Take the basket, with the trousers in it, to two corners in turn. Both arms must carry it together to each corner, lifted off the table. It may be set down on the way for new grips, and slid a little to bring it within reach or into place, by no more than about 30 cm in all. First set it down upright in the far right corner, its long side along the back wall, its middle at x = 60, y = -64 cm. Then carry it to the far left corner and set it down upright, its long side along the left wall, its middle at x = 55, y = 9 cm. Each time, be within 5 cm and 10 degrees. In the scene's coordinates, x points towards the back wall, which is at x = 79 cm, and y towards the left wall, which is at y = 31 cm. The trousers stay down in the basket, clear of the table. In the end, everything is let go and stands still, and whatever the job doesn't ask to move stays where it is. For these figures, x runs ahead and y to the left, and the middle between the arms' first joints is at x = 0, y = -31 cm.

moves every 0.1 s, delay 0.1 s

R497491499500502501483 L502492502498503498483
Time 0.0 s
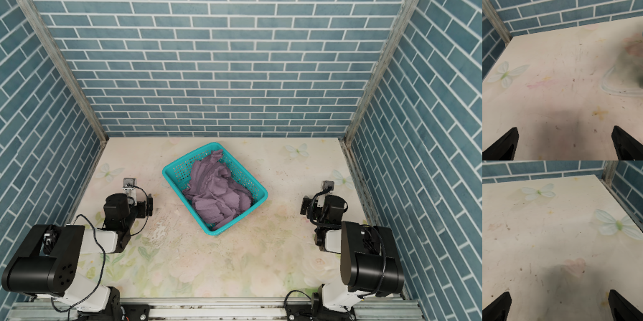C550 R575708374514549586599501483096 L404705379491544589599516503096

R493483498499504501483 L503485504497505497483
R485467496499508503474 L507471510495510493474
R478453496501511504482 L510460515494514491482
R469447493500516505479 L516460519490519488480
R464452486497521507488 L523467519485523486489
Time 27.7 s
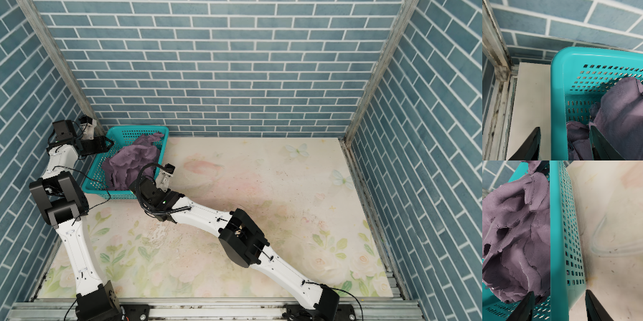C550 R419699385461552576576565494051 L362698439522564574596474494051

R524473498 L497470496
R533462497 L497458494
R539449491 L500455482
R540439487502498503500 L504455471
R536438481503498504500 L510459460497500498500
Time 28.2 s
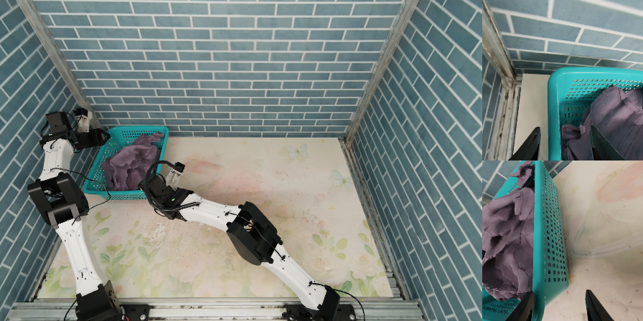C550 R433693383466557575579561490051 L363687438522564574596474493051

R529440478503497506500 L510453456
R520452480503497505500 L507455460
R514465482502497504500 L504462467503499501500
R506478489502497503500 L500475480
R501485493501498502500 L498485490
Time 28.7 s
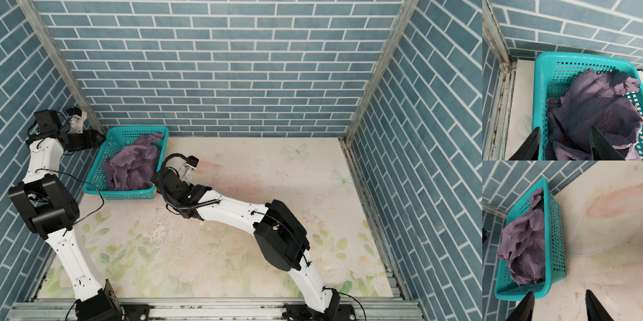C550 R443679377464554576577563491051 L367677424523565572596473493051

R498486496501498502500 L496489496
R497485496502498503500 L496489497
R497485496502498503500 L495489497
R497485496502498503500 L495487497
R497485497501498503500 L496488497
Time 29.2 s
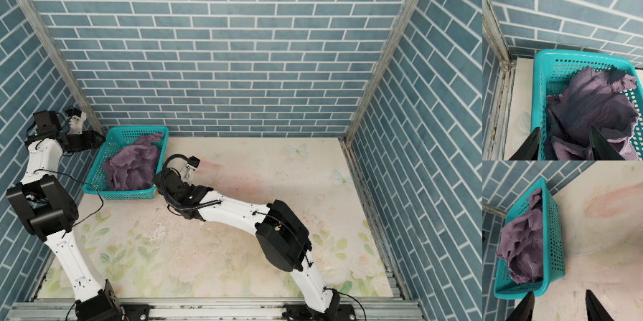C550 R444679376464554576577563491051 L367676423523565572596473493051

R497486497501498502500 L497488498
R497490497 L499489498
R497495498 L501493499
R497498499 L501498500
R498499500
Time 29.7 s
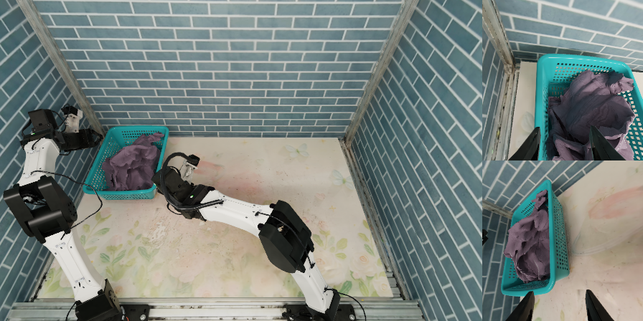C550 R443676375462553576576565493051 L366673423522563574596474493051

L500502501
L500502501
L500502501
L500502501
R501502500 L500502501
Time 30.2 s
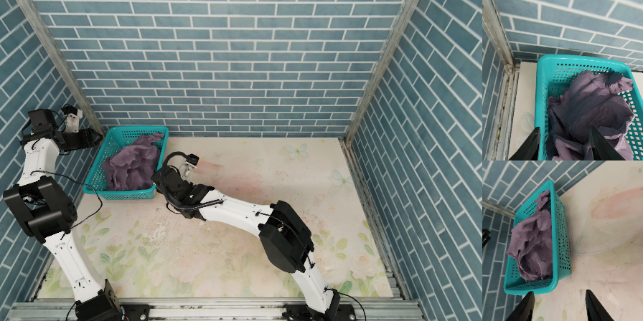C550 R443675376462552576575565494051 L366673423522563574596474493051

R501503500 L500502501
R501503500 L500502501
R501503500 L500502501
R501503500 L500502501
R501502500 L500502501
R500502500 L500502501
L500502500
L500503500
L500503500
L500503500
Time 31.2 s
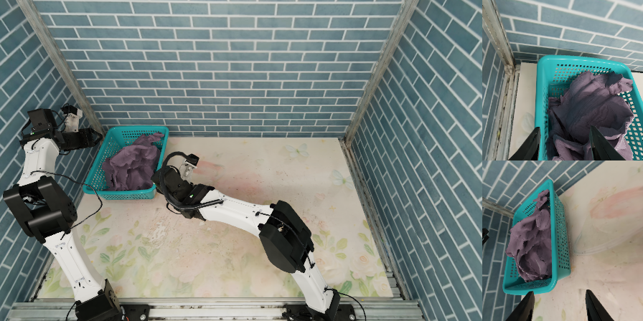C550 R443675375462553576576565493051 L366672423522563574596474493051

L500503500
L500503500
L500503500
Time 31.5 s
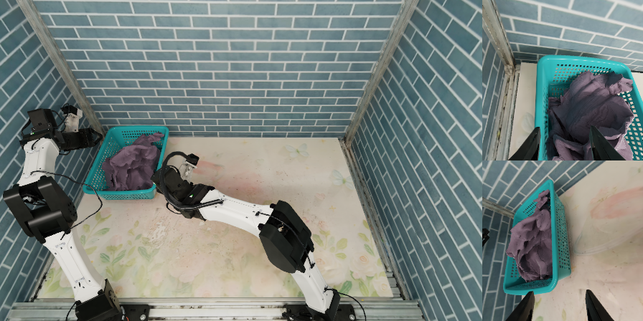C550 R443675376462552576576565493051 L366672423522563574596474493051

done
